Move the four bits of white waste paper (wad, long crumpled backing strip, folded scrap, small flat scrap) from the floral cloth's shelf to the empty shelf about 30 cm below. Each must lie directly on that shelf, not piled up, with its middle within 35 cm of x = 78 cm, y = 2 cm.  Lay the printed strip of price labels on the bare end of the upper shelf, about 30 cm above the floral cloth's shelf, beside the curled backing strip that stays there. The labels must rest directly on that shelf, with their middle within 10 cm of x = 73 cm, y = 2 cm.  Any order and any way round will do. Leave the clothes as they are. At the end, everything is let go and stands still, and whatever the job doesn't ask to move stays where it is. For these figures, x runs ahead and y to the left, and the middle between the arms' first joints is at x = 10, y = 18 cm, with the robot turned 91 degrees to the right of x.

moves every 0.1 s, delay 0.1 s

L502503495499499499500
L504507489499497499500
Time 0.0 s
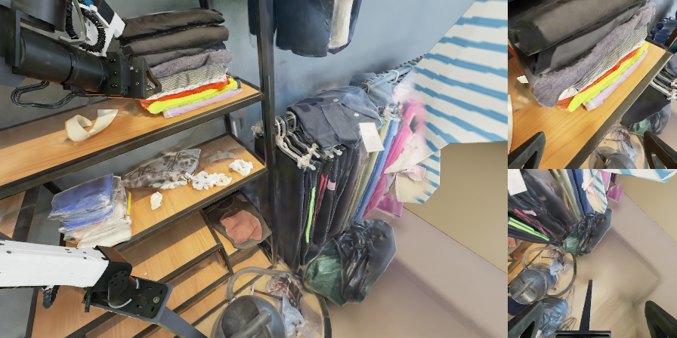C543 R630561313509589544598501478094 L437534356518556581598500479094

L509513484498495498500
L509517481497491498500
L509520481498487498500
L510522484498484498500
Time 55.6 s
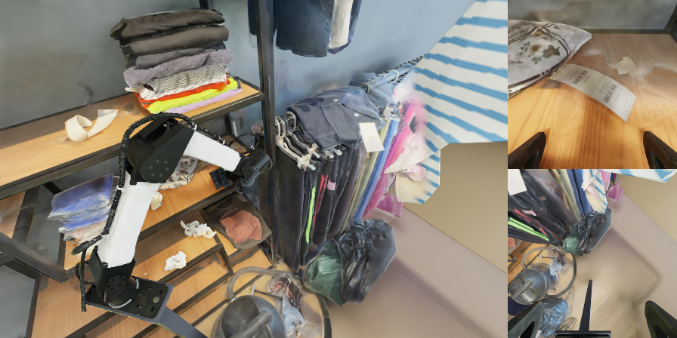C543 R630561313509589544598501478094 L457632397444544571579501562094

L486498540507498502500
L483500536506497502500
L485500529505497502500
L487501524505497502500
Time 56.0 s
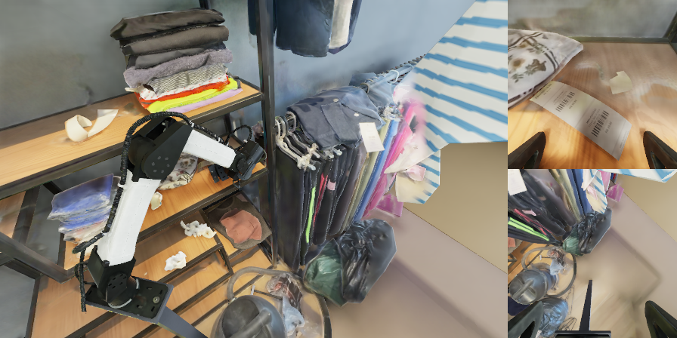C543 R630561313509589544598501478094 L452632405444543571578501562094

L489502518505497502500
L490502515505497502500
L487503509505495502500
L484503504504493502500
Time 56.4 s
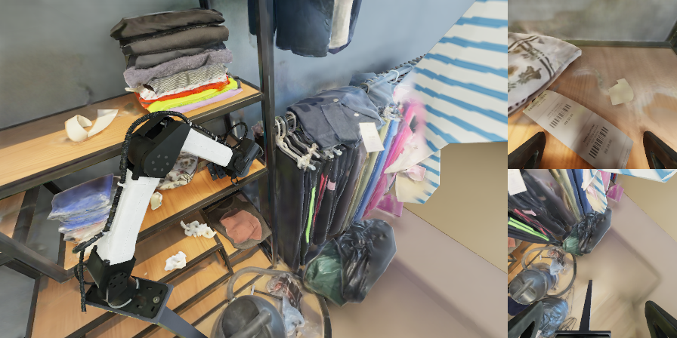C543 R630561313509589544598501478094 L451632407444543571579500562094

L484504498504492502500
L483504492503491502500
L484503487503491502500
L485503483502491502500
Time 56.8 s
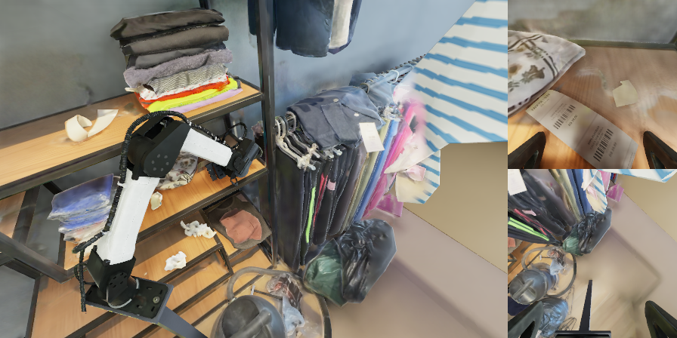C543 R630561313509589544598501478094 L450632406442543570577499564094

L486503480502492502500
L488502478501492502500
L492502478501493502494
L494502479501493502494
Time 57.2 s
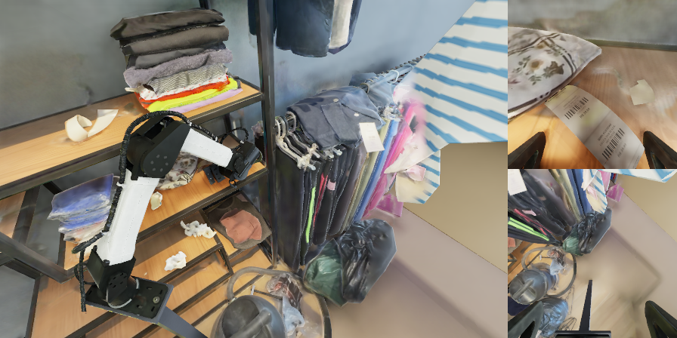C543 R630561313509589544598501478094 L447632401437541566572499569092

L496501480501494502489
L497501482501494502489
L500501486501496502489
L503501490501497501489
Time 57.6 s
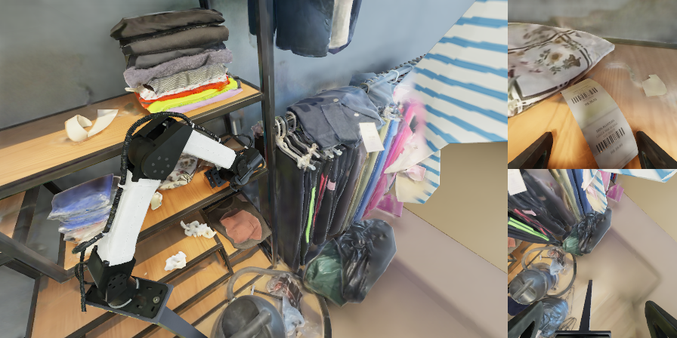C543 R630561313509589544598501478094 L447632396435540564570499572078

L503501495502497502490
L502501498502498502495
L500501501502498502500
L499501503503498503500
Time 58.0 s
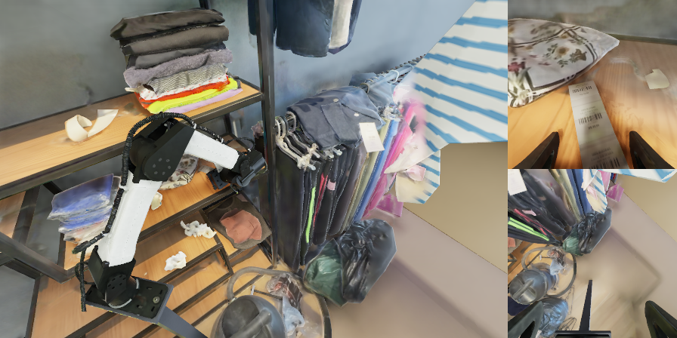C543 R630561313509589544598501478094 L448632393434542563569499573067

L499501503503498503500
L499501504503499503500
L500501504503499503500
L500501503
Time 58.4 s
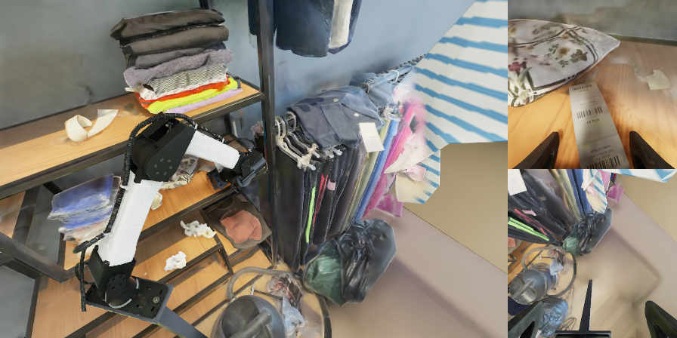C543 R630561313509589544598501478094 L448632393433540563568499573067

L499501502
hold
hold
hold
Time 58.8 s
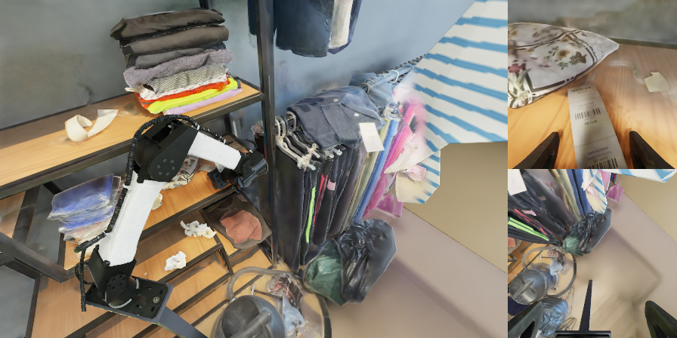C543 R630561313509589544598501478094 L448632394432538563568499573067

hold
L501499498
L502498495501500501500
L503497494
L503496493502500502500
L503496494501500501495
L503496496501500501495
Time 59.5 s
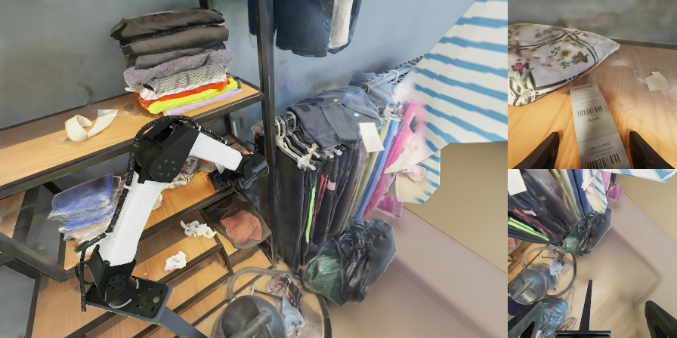C543 R630561313509589544598501478094 L448632393432537563568499574066

L502496498501500500491
L502496499500500500491
L503496499500500500491
L503496499500500500491
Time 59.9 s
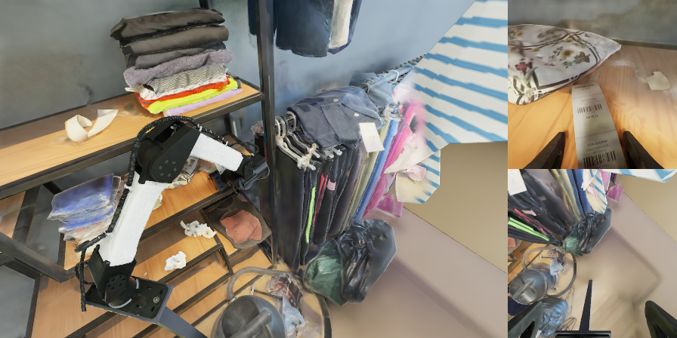C543 R630561313509589544598501478094 L448632392431536563567499574054

L503496499500501500491
L502496500500501500491
L501496500500500500491
L500496501500500500491
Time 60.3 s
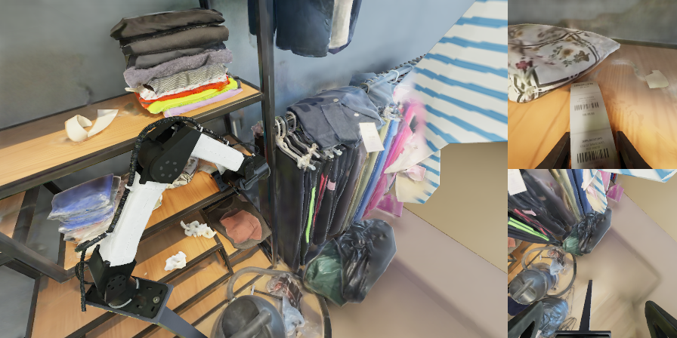C543 R630561313509589544598501478094 L449632392432536563568499574039

L500496501500500500491
L500497501501500500491
L500497501501500500491
L500497501501500500495
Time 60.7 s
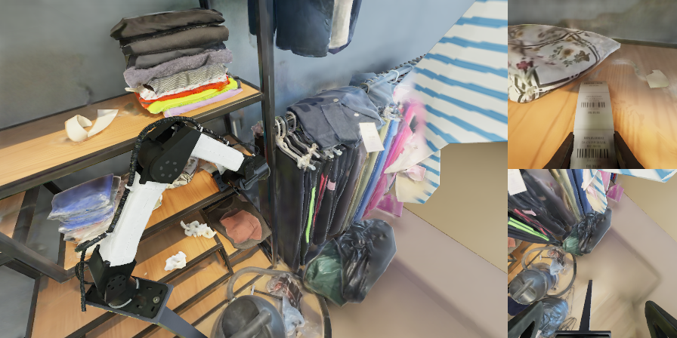C543 R630561313509589544598501478094 L449632392431536563568500574034

L500497501501500500495
L500497501501500500495
L500497501501500499506
L500497501
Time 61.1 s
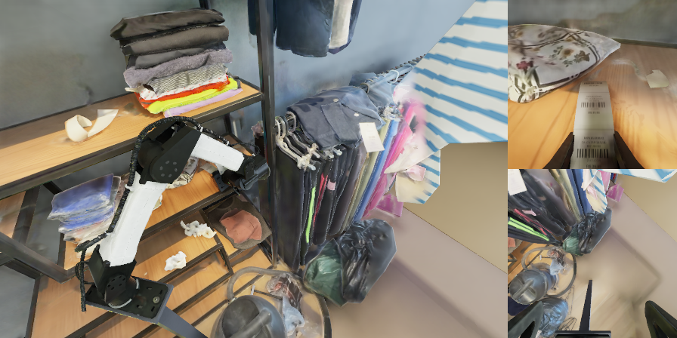C543 R630561313509589544598501478094 L449632392431536563568500574034

L500497501
L500493501
L500488501
L500483501
L500478501
L500480501
L500485501
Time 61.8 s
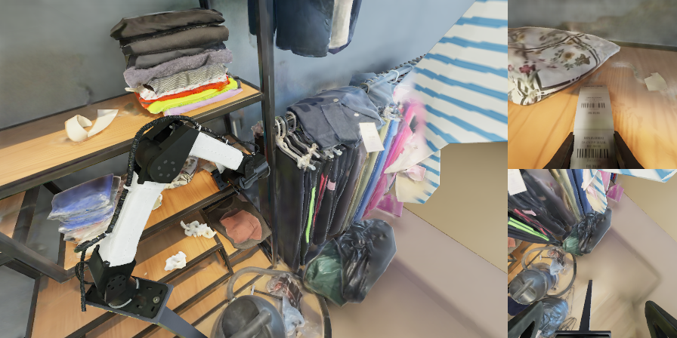C543 R630561313509589544598501478094 L449630392432536563568499574034

L500490501
L500491501
L501491501
L501491501
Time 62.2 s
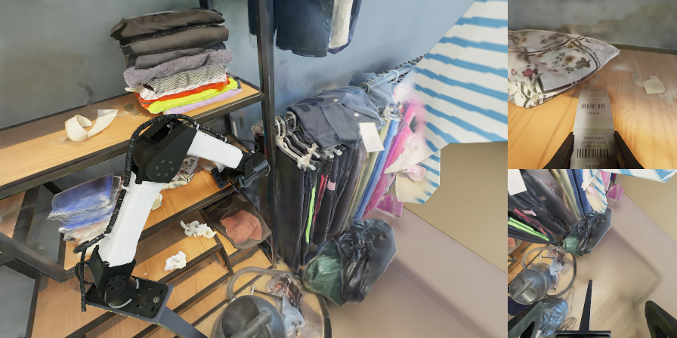C543 R630561313509589544598501478094 L449629392431536563568500574034

L501492502
L501494501
L500497501
hold
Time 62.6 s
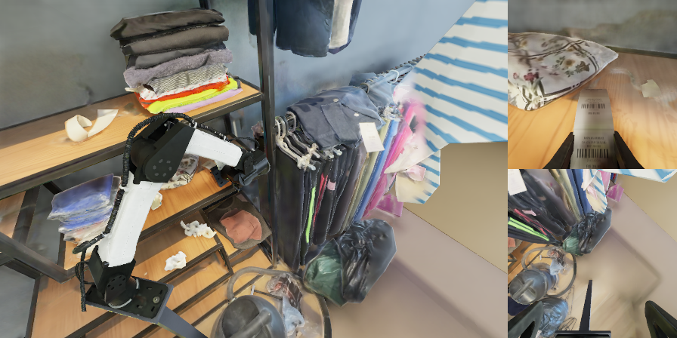C543 R630561313509589544598501478094 L449627392432536563568498574034

hold
hold
L505499509500503500500
L510497517500506500500
L515494529502510499500
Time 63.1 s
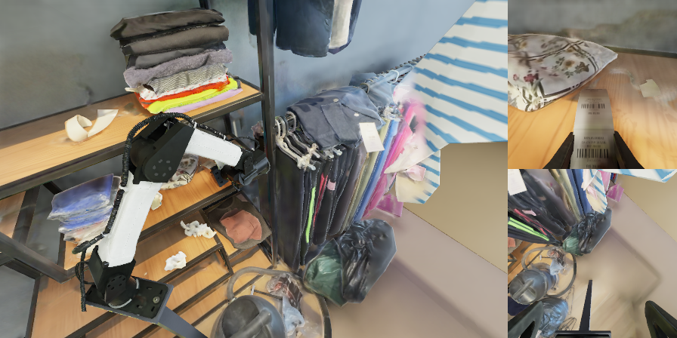C543 R630561313509589544598501478094 L449627392432536564569500573034

L518491537504513498500
L514493540504515498500
L511497541503515499500
L509502539503515499500
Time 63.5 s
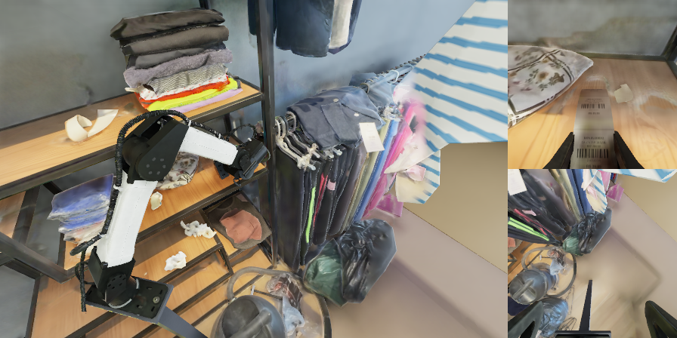C543 R630561313509589544598501478094 L453624402441536572578502563034

L509504538503514498500
L507506532503512498500
L505509528502509497500
L502515520501506497500
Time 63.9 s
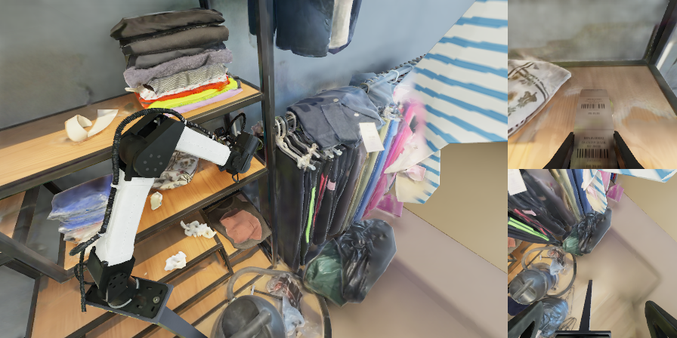C543 R630561313509589544598501478094 L454623412449535578584501554034

L501521514500504498500
L501525510500503497500
L501529507500502497500
L501531506500501497500
